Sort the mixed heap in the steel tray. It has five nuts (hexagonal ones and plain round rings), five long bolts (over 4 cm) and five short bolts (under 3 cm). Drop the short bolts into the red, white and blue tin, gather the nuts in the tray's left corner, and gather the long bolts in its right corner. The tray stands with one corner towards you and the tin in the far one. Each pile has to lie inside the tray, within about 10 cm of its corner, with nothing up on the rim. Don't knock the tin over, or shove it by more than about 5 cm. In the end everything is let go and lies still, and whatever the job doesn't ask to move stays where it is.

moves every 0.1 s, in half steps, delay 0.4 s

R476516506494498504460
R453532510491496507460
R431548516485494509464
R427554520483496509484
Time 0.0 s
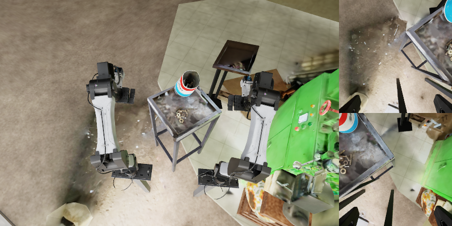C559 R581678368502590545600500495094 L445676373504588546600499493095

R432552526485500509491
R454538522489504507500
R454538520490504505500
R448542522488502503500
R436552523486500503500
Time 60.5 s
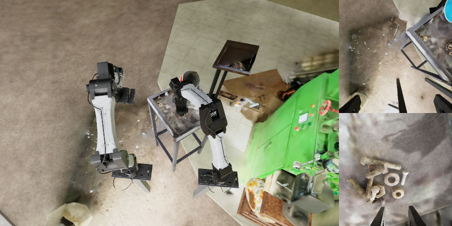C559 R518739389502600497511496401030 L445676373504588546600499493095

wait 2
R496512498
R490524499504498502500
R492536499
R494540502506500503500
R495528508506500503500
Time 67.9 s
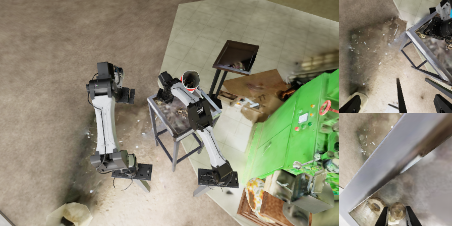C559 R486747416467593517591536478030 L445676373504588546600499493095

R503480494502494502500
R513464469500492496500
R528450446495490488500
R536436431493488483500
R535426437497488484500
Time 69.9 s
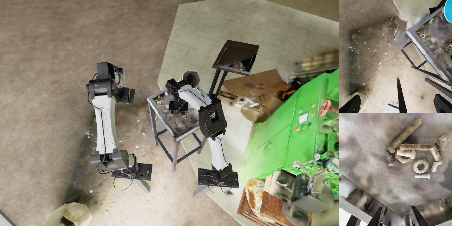C559 R515736384501600493600499491034 L445676373504588546600499493095

R518492498504494500500
R510492501506496503500
R505492508508498505500
R503492512510498505500
R499490514511498507500
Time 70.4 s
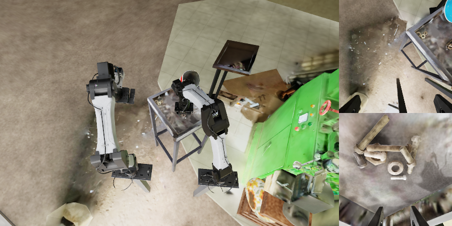C559 R522738383506599489600493494034 L445676373504588546600499493095

R501486514511498507500
R501482514510498505500
R501478514510500505500
R501476514510500505500
R501476512508500505500
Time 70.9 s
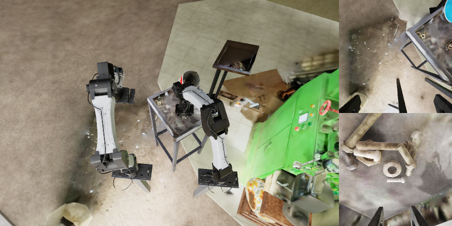C559 R523741382507599488600493495034 L445676373504588546600499493095

R501476512508500505500
R501476512508500505500
R501476512508500505500
R501476512508500505500
R501476512508500505500
R501478510508500505500
R501484508506498503500
R500494504
hold
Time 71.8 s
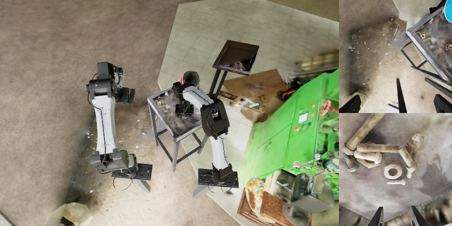C559 R523740383506599490600493495034 L445676373504588546600499493095

hold
hold
hold
R500504498
hold
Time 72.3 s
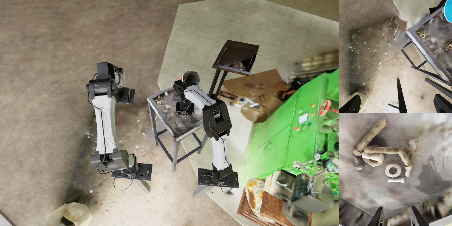C559 R523738384504600493600495495034 L445676373504588546600499493095

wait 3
R501508508502502502500
R500516518508502503500
R500522522508502505500
R500524524510500505500
R498532522510500505500
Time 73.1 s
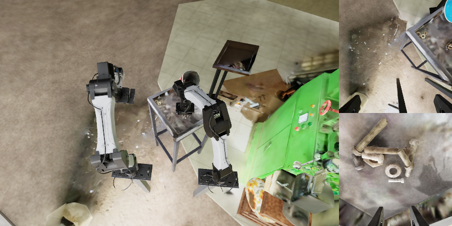C559 R523738384504600493600495496034 L445676373504588546600499493095

R497540516510500505500
R497536512508500505500
R495524512508500503500
R493514515508500503500
R495512512506500503500
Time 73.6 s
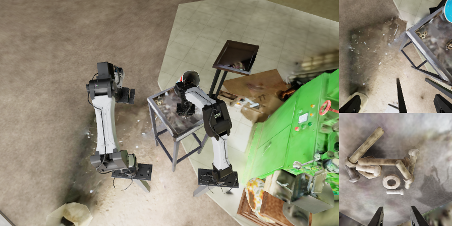C559 R524743385503600496600497495034 L445676373504588546600499493095

R497514506
R498516504
R498512504502500502495
R498510504502500502495
R498510502502500500494
